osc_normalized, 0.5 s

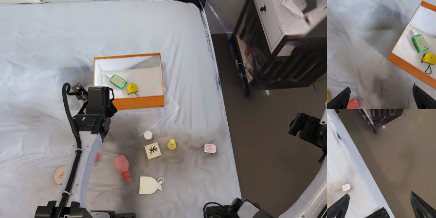R 220 -409 316, 41 -23 -88, -49 -87 0, 92. L 379 256 185, 51 35 -79, 55 -84 -1, 91. Camera 49 26 954, 39 -3 -92, -7 -100 0

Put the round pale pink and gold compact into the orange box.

[0.000, 0.000, 0.000, 0.000, 0.000, 0.000, -1.00, -0.394, 0.226, 0.007, -0.003, 0.014, -0.148, -1.00]
